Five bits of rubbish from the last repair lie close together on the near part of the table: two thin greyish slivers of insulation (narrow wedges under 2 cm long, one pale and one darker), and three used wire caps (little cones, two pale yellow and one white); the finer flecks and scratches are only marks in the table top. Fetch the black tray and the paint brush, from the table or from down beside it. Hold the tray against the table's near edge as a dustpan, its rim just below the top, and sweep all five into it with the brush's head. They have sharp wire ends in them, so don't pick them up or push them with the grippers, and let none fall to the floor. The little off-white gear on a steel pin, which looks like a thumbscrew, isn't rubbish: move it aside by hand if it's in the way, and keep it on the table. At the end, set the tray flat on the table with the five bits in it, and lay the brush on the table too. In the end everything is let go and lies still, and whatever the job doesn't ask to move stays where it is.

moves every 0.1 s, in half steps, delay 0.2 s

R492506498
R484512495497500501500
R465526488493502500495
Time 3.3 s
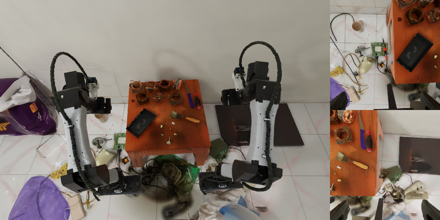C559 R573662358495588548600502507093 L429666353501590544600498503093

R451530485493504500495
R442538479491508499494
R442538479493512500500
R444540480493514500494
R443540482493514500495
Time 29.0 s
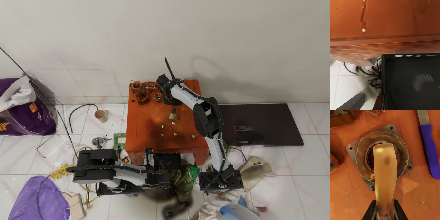C559 R513723394514594531598491484023 L478742312497577563600503501003

R482438517518496509490 L537484508508496479498
R484444516516498508490 L534484509507496481498
R487460513513498505490 L528484508507496485498
R491482511508500502490 L522486506504498489498
R495496509 L516490505502500492498
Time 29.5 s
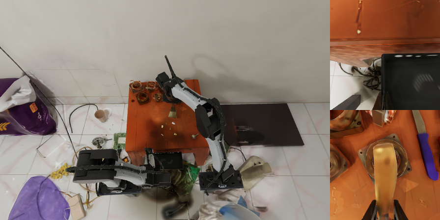C559 R511716396510592538599495485023 L481741313501576565600496503003

R497500505 L508494502
R498502503
R499506502
R500506500
R500506500
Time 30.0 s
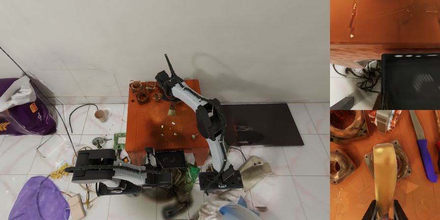C559 R511714397510591540599496485023 L483740313504575566600493503003

R500506500
R501508498
R501508498
R501508498
R501508498
R498508496498496499490 L499502502498498499498
R493508496498490499490 L500502504498496496498
R485510491498480499490 L499502509497494493497
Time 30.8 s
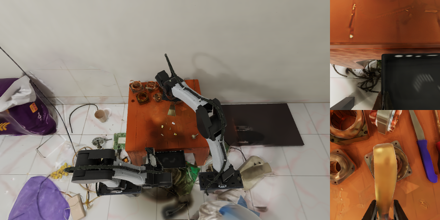C559 R511714397509591540599496485023 L483740313504575566600493502003

R479512488498472499490 L500504512495494492498
R481512484497474501490 L499506509497496493498
R481504484499474502490 L499510506495498497498
R479494488501474505490 L495512504
R478490487501472505490 L493512508
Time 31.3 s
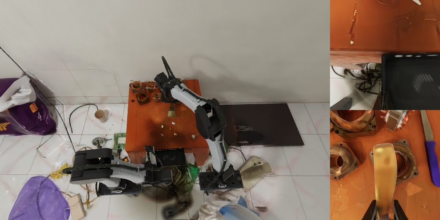C559 R509717396507591540600494496023 L484739315504575566599491504003

R479482488503474507490 L491510507
R478480489503476507490 L490510508
R481480489503478507490 L490510508
R486482489503484507490 L489510507
R490484489501490505490 L489508507
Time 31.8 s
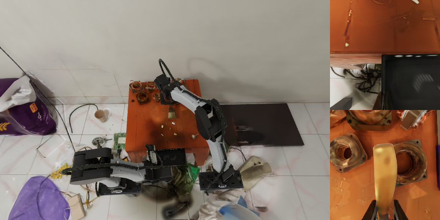C559 R506718395502591541599494509023 L484740316505577564600491503003

R493482491501494505490 L487508506501494498498
R493482491501494505490 L487506506503494499498
R495482492501496505490 L487506506503494499498
R495482492501496505490 L489504507503494499498
R495484492501496505490 L489504507503494499498
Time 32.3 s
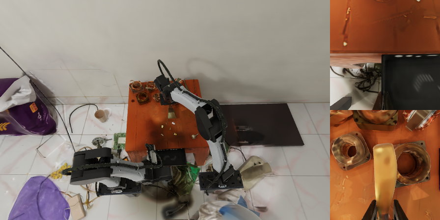C559 R505718394500591541599494513023 L484740316506577563599490503003

R496490495 L490502505
R498498496 L491500507
R498504499 L491498507503496502498
R501506498 L491498507
R500504500 L491498507
